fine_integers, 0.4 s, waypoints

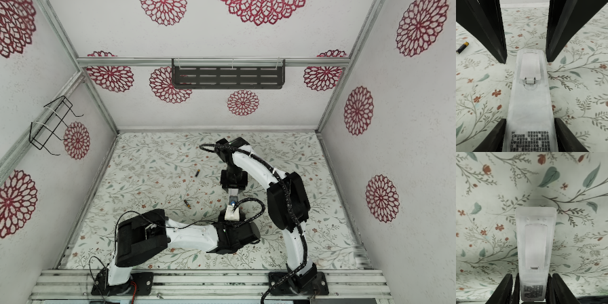R 315 -84 109, -7 2 -100, -7 -100 -1, 42. L 246 -81 63, 87 -7 -49, -9 -100 -1, 49. Camera -127 -62 887, 64 0 -77, 0 -100 0
31464,-8355,10871,-31240,1089,1145,4206,24557,-8090,6325,26793,-1277,15638,4897

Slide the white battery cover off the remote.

31504,-8569,8212,-31014,1316,2166,4195,24554,-8079,6319,26797,-1279,15639,588
